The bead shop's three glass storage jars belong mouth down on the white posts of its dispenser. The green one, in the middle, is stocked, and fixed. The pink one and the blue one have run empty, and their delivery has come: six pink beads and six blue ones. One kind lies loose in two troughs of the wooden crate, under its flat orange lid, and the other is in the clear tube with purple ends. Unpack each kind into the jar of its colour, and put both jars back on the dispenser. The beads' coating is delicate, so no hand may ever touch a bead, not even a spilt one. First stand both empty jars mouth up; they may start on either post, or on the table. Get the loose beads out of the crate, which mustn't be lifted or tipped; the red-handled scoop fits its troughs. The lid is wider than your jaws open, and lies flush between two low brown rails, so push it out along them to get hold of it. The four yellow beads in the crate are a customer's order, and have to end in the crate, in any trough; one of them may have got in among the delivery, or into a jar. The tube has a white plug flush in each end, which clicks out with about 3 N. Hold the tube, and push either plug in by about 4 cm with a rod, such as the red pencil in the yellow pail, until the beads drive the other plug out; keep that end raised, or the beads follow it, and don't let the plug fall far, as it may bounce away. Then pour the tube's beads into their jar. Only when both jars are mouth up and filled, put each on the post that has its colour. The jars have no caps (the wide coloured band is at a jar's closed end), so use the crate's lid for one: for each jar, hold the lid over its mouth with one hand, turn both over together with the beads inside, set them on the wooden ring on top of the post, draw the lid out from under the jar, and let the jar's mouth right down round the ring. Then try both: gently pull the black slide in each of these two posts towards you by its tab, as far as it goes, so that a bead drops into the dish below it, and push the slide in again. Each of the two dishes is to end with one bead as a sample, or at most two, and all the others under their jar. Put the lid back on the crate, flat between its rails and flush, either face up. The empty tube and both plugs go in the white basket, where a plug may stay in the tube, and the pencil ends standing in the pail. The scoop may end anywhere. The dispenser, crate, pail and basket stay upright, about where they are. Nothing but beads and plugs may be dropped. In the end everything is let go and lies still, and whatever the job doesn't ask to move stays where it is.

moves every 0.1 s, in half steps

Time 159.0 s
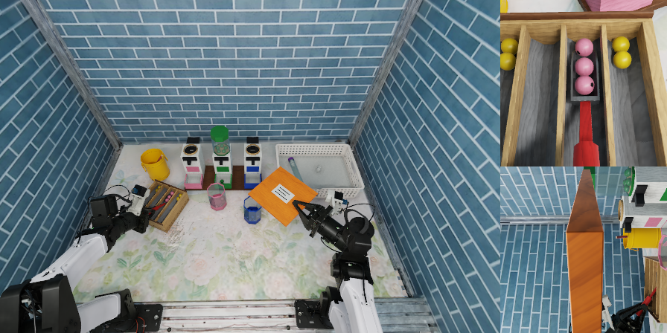C551 R536659344427499569500600502006 L415699356529564571593499462014

L501456481508500490490
L498436488512500492490
L498440495511500494490
L497444501509500495490
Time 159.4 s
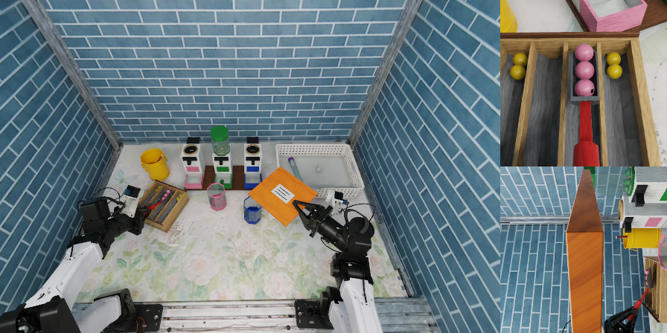C551 R536659344427499569500600502006 L414692354531559575593499463014

L498460506505500498490
L500474506
L500482504
L500482506
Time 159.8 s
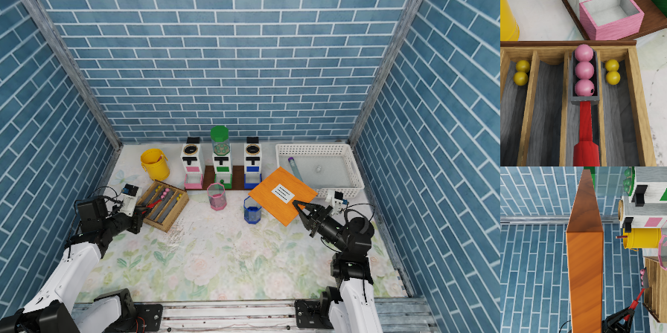C551 R536659344427499569500600502006 L414690354531558575593499463014

L500480506
L499480508
L500482506
L498490504
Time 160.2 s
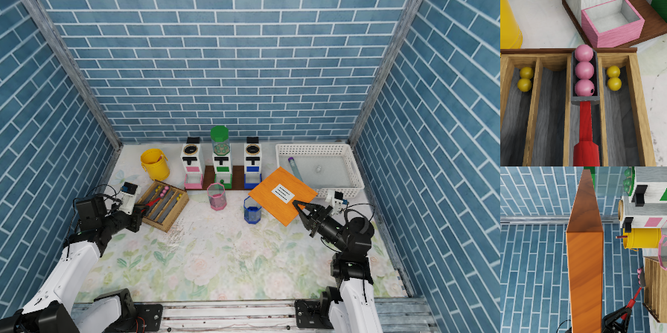C551 R536659344427499569500600502006 L414688354531558576593500462014

hold
hold
hold
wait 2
L504500500498494499490
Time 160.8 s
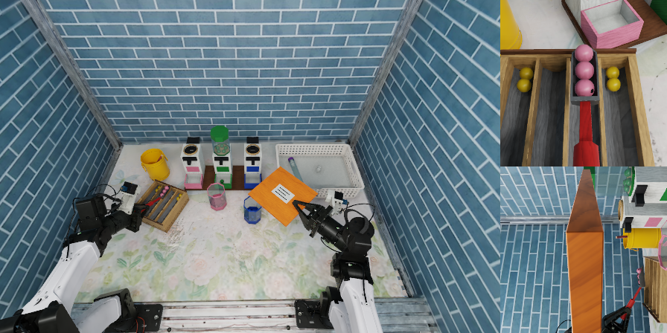C551 R536659344427499569500600502006 L414688354531558576593499463014

L508500497494490498490
L531496493494492500490
L551492491495494502490
L567488489495498502490
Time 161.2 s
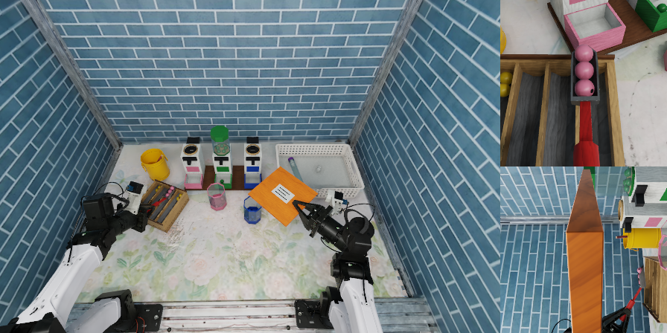C551 R536659344427499569500600502006 L419687353532558575593497463014

L569484489497496503490
L541490495497492503490
L541492495497492503490
L545492495497492503490
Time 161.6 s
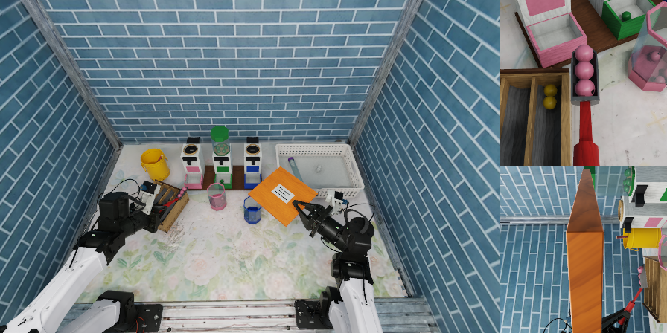C551 R536659344427499569500600502006 L433683351535559573591497459014

L541492495498494504490
L545488495498496504490
L548488494498496504490
L545490495
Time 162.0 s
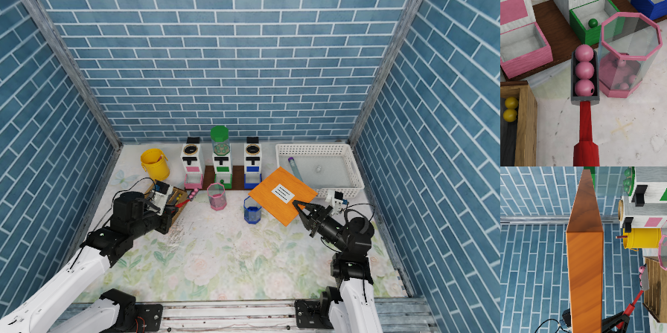C551 R536659344427499569500600502006 L442681349538559571590496456014

L548498494493500506490
L546506493490502509490
L531508498492500510490
L520510498489498511490
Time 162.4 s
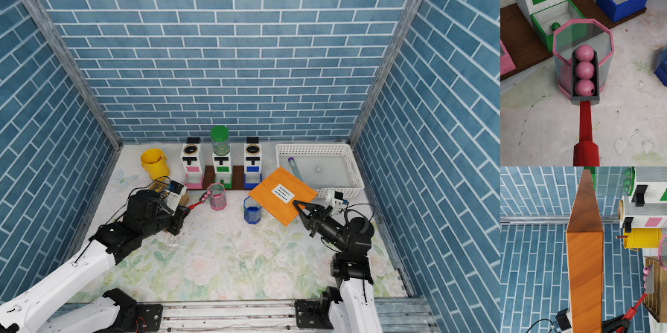C551 R536659344427499569500600502006 L453679347542562566586495450014

L509512504486496514490
L504512510482494517490
L504512510480496518490
L498514510480496518490
